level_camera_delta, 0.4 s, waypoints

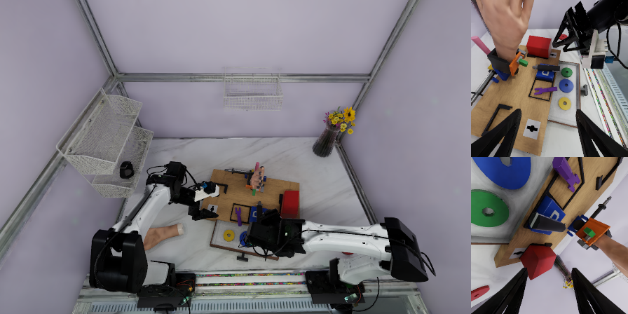R 148 745 309, 6 70 71, -47 -61 64, 62. L -67 705 349, 84 54 1, 1 0 -100, 80. Camera 883, 1 77 63, 100 -1 0

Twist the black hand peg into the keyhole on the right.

R479511487494453457493 L500500500500500500499
